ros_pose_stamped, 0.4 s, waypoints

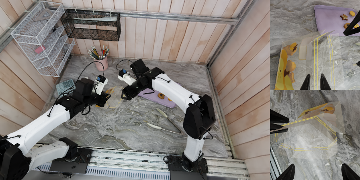R 309 40 172, 7 56 -83, 82 -50 -27, 74. L 288 145 169, 60 -47 -65, -46 -86 20, 16. Camera -113 -22 842, 56 2 -83, 7 -100 2
right_pose: {position: {x: 0.3092, y: 0.0396, z: 0.1721}, orientation: {x: -0.851, y: -0.435, z: -0.165, w: 0.242}}
right_gripper: {position: 0.0739}
left_pose: {position: {x: 0.2884, y: 0.1446, z: 0.1691}, orientation: {x: 0.889, y: -0.179, z: 0.376, w: 0.190}}
left_gripper: {position: 0.0156}

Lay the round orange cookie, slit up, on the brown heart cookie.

right_pose: {position: {x: 0.3448, y: -0.0898, z: 0.1545}, orientation: {x: -0.909, y: -0.365, z: -0.124, w: 0.159}}
right_gripper: {position: 0.0674}
left_pose: {position: {x: 0.2867, y: 0.1456, z: 0.1602}, orientation: {x: 0.892, y: -0.191, z: 0.374, w: 0.168}}
left_gripper: {position: 0.0000}
